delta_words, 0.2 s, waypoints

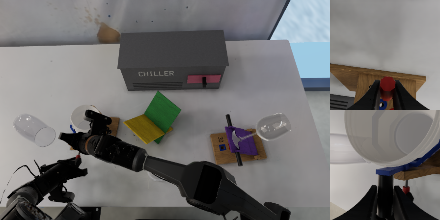R -306 694 234, -65 69 32, 71 70 -7, 17. L -357 802 193, 18 78 60, -98 13 12, 14. Camera 852, -4 90 44, 100 4 0

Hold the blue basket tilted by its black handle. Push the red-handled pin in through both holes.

R right 2 down 1 away 1 tipaway 0 close 17 L right 4 up 4 away 1 tipaway 1 cw 1 close 14
